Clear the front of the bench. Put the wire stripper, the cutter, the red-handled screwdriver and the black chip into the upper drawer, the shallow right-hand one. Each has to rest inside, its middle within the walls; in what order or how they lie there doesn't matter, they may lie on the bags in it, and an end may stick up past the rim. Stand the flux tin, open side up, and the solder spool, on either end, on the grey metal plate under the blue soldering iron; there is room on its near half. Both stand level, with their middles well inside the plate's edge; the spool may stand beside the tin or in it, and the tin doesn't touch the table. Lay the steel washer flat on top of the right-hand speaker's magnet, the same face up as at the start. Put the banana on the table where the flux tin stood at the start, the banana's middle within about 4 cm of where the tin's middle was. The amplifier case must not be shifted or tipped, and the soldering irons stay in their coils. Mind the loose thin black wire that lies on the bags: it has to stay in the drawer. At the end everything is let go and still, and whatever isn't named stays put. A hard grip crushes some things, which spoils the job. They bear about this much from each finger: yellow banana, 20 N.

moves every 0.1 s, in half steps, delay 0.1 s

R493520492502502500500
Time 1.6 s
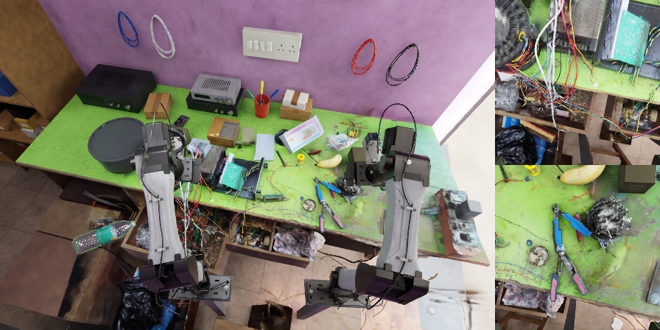C555 R581671357500589545600500498092 L444668364505588547600498494093

R487540483506502500500
R473576462510504499486
R460596447516506499486
R453616437516510499483
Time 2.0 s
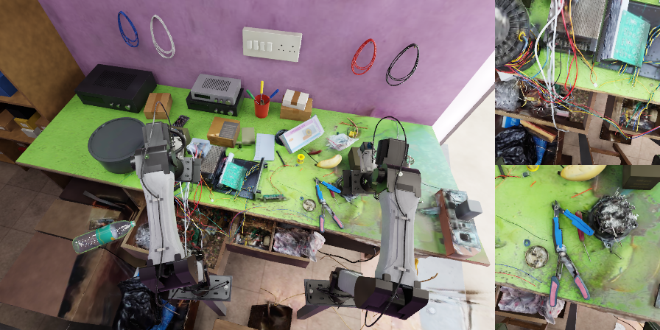C555 R578683354501587550600500498079 L444668364505588547600498494093

R455626435516512499489
R459632437516516499484
R463632436516518499489
R468632444516520499482
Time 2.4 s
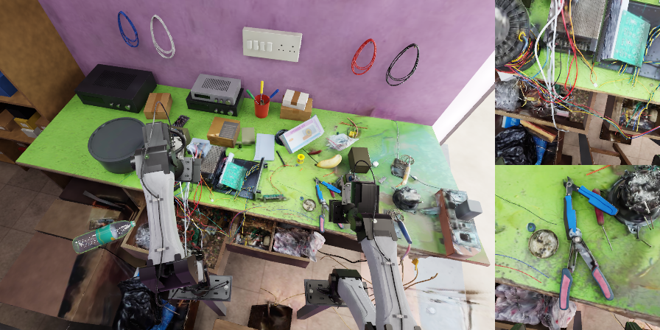C555 R568706343502581559600499498058 L444668364505588547600498494093

R475632454516522499486
R491614483514522499494
R505600508510524499500
R513564519506520500500
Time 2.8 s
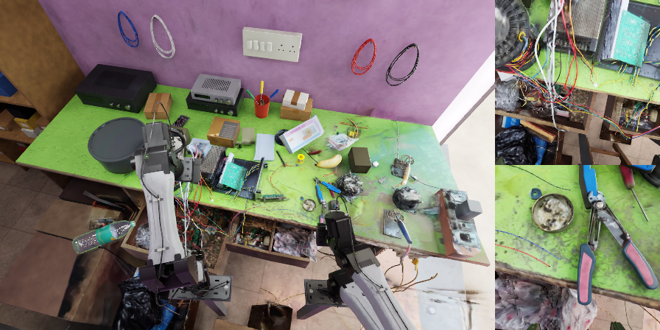C555 R563726340504575566600500493045 L444668364505588547600498494093

R513546515500512498500
R509524509500508498500
R508512501
R508506499
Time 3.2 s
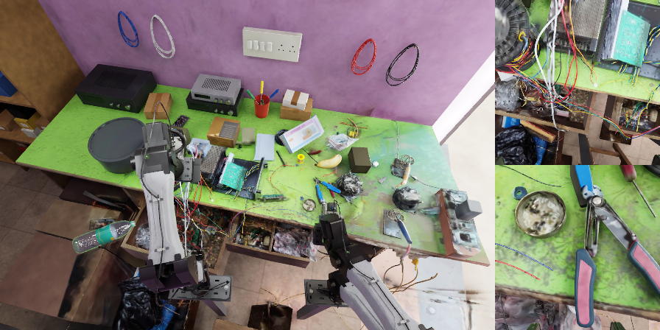C555 R563732341507575565600500490045 L444668364505588547600498494093

R506502502
R506502500
R506502500
R504502500
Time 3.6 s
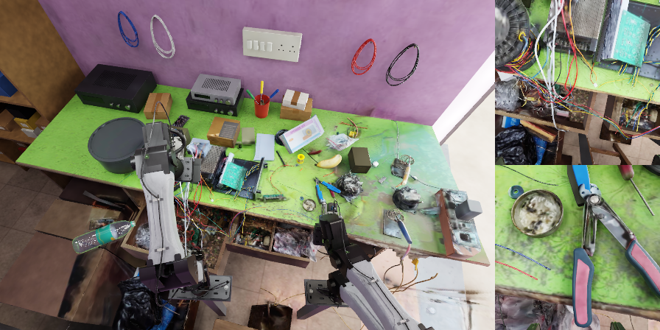C555 R564732341508575565599499489045 L444668364505588547600498494093

hold
hold
hold
hold
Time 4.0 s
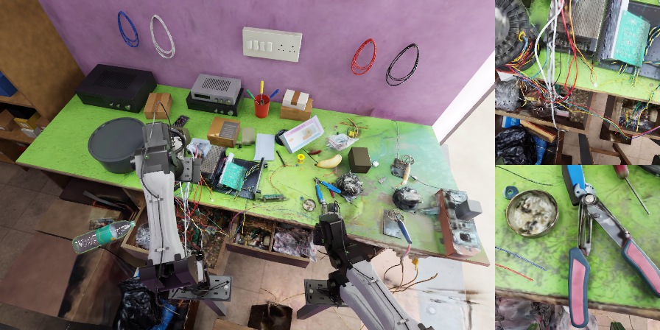C555 R564732341509575565599499488045 L444668364505588547600498494093

hold
R505516516
R508534529
R510554531494498498500
R506562526490494497500
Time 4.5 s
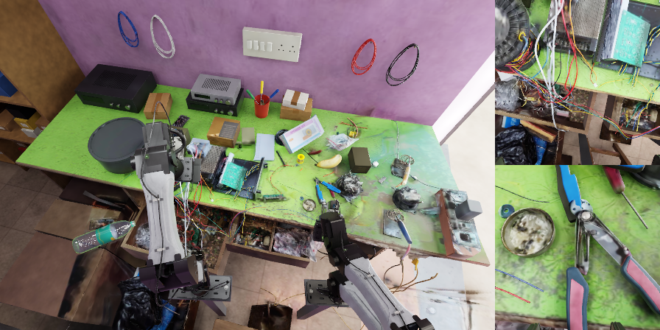C555 R566735347511572568599501484045 L444668364505588547600498494093

R500552522490492499500
R497542516492492499500
R496526506492492501500
R496514500494492500500
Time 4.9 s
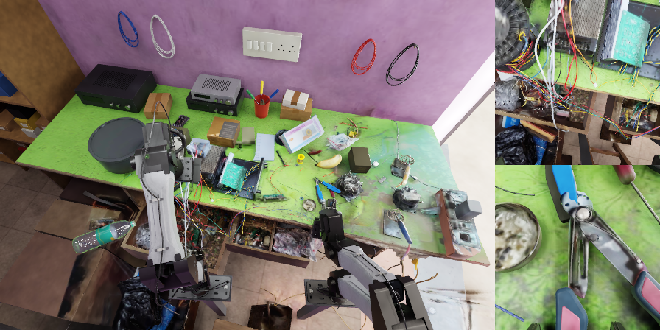C555 R567742350511575566599499484045 L444668364505588547600498494093

R494506498496494500500
R494504498498494500500
R494504498498494500500
R494504498496494500500
R494504498496494500500
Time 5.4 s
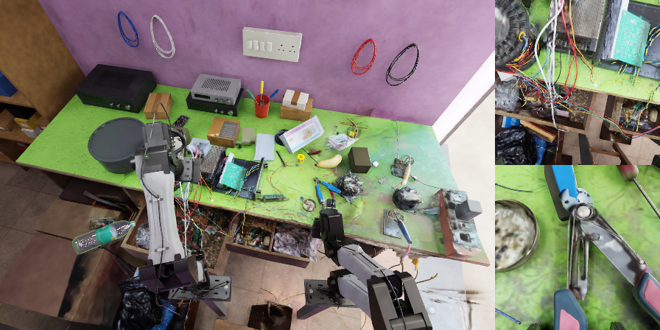C555 R567743351511575566599499485045 L444668364505588547600498494093

R496504498
R496502498
R496502498
R496502498
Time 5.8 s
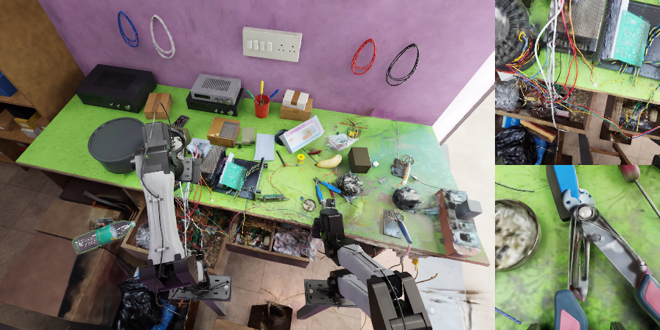C555 R567743351511575566599498486045 L444668364505588547600498494093

R496502498
R496500500
hold
hold
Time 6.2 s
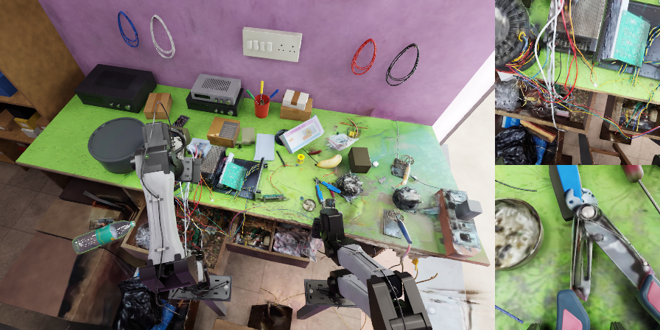C555 R566743351510575565599499487045 L444668364505588547600498494093

hold
R500500500502502500460
R500500500502502500460
R506500500502504498480
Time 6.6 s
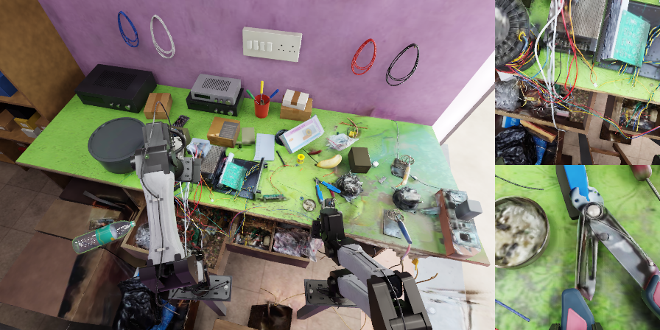C555 R565743351508575565599500488020 L444668364505588547600498494093

R508500499500504498481
R508500499500504498481
R506500500500504498481
R504500500
R506500500
R506500500
R506500500
R504500500
hold
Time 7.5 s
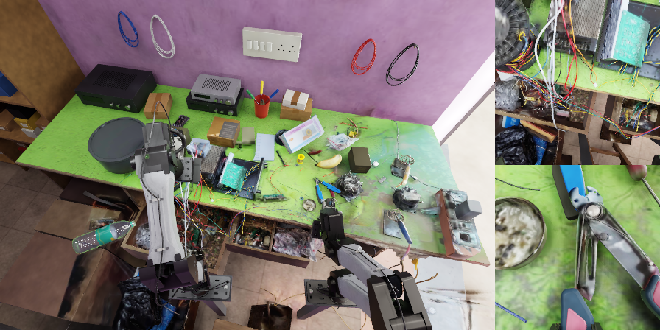C555 R566743351509575565599500487020 L444668364505588547600498494093

hold
hold
hold
R501480512
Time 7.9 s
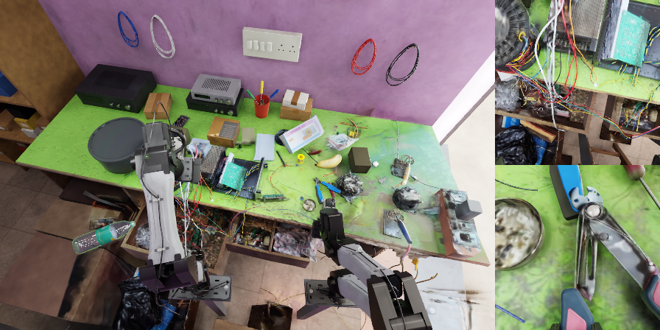C555 R566743351509575565599499486020 L444668364505588547600498494093

R500460522
R497412518
R493366517508496503490
R464356507520472505490
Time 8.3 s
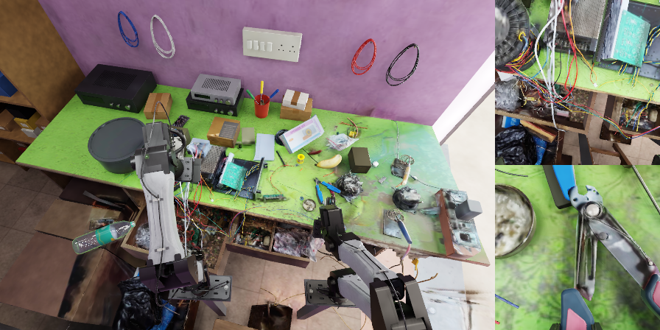C555 R568738346513583555599494486020 L444668364505588547600498494093

R436364499527450506490
R410424476520424505490
R389470468516408503490
R379498461512398501490
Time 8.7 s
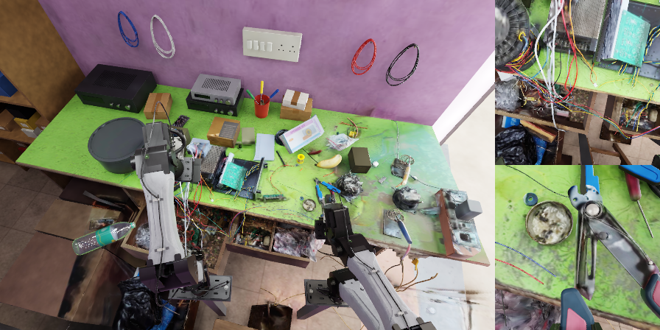C555 R560724344497577564599494511020 L444668364505588547600498494093

R378522445506394500490
R377528439504394500490
R375530437504394500490
R367542439496398498490
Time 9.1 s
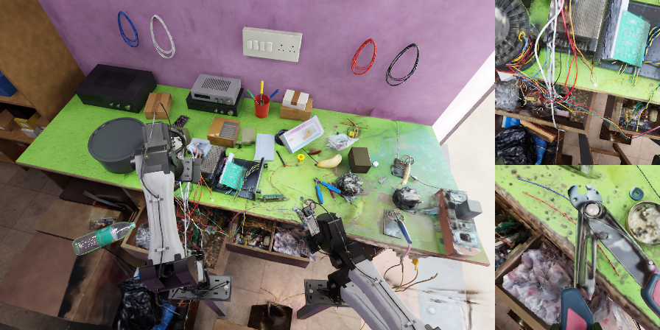C555 R544730336470578555581491558020 L444668364505588547600498494093

R363558440486406495490
R370586447469426486490
R381600456458446479490
R380582507477470488490
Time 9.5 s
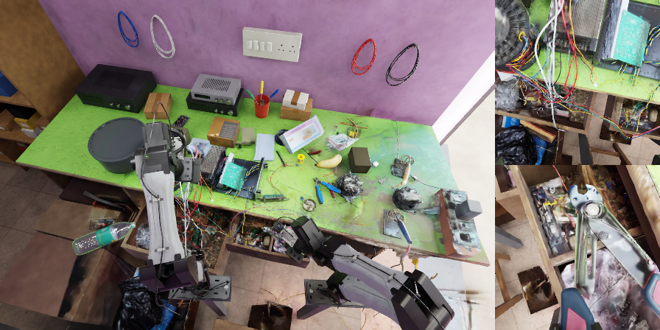C555 R527748328466591524549496587020 L444668364505588547600498494093

R364548560504486506490
R372528585521496517490
R400530581525500514490
R440542564521496507490
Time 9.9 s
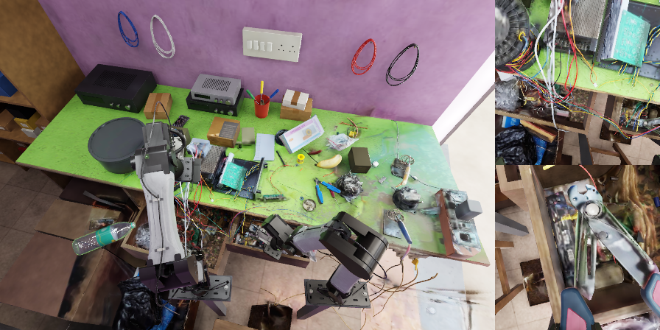C555 R509759338465590527544491589020 L444668364505588547600498494093

R462548553516490503490
R477552544514486499490
R483552543514482497490
R485538541512484499490
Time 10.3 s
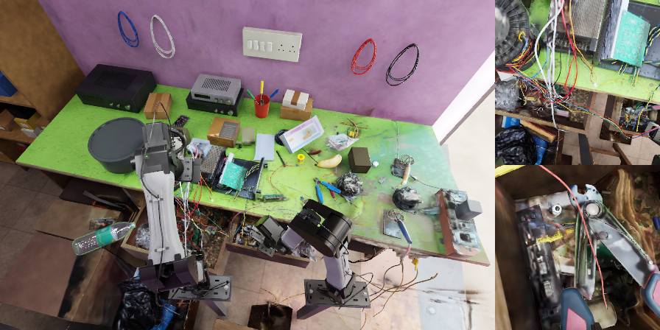C555 R507770344466589532541483590020 L444668364505588547600498494093

R492530531508486499490
R487508521506490504490
R487498517504492506490
R487492513504494506490
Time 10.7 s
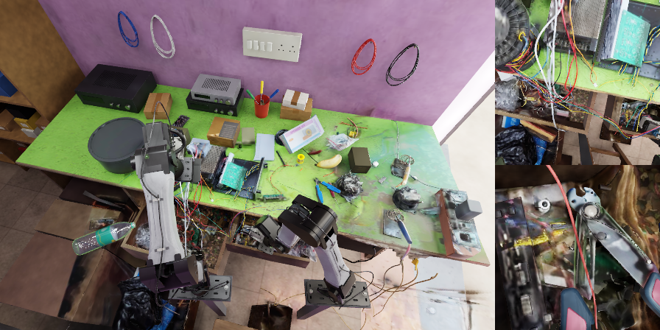C555 R507775347467589532536480591020 L444668364505588547600498494093

R487490513502496506490
R487490513502496506490
R485490513502496506490
R485492511502496506514
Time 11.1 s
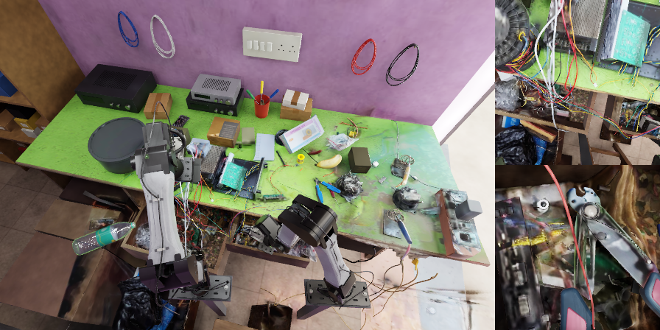C555 R507775348467589533536479591020 L444668364505588547600498494093

R486492507500496506514
R488494503500498506512
R494498496
R496500494
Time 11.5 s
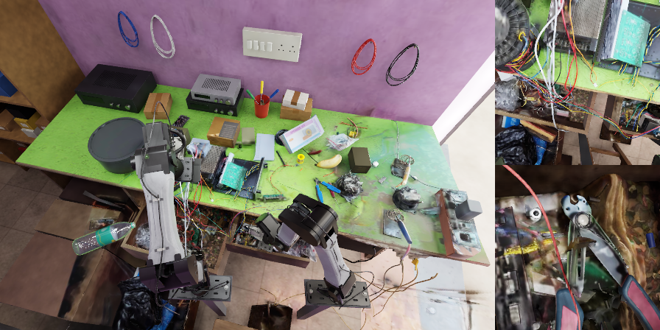C555 R506774350466587534535478591032 L444668364505588547600498494093

R498500494
R500500494
R500500496
hold
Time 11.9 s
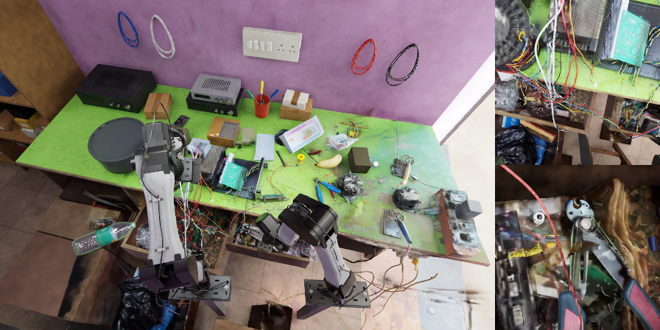C555 R505774349465587533535479591032 L444668364505588547600498494093

hold
R515488483502500504500
R528474468507502508500
R559440450511508513500
R574408445513514517500
